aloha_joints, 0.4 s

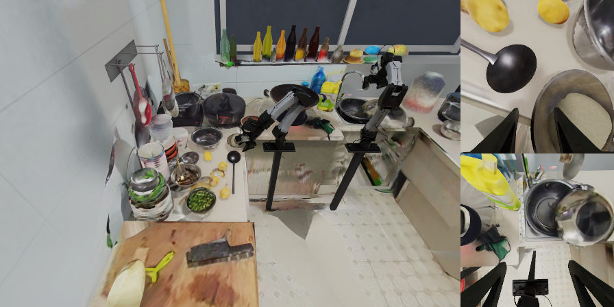R joints -14 77 98 -85 -6 -12, 268 -328 310, 45 -1 -89, -2 -100 0, 92. L joints 109 61 23 -18 9 -15, -57 532 51, -2 57 -82, 86 43 28, 55. Camera -1185 580 1019, 74 2 -67, 2 -100 -1
[1.898, 1.069, 0.402, -0.308, 0.161, -0.263, 0.59, -0.243, 1.336, 1.709, -1.483, -0.103, -0.204, 1.00]

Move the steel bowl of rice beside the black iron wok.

[1.885, 1.079, 0.406, -0.309, 0.136, -0.264, 0.59, -0.243, 1.336, 1.709, -1.483, -0.103, -0.204, 1.00]
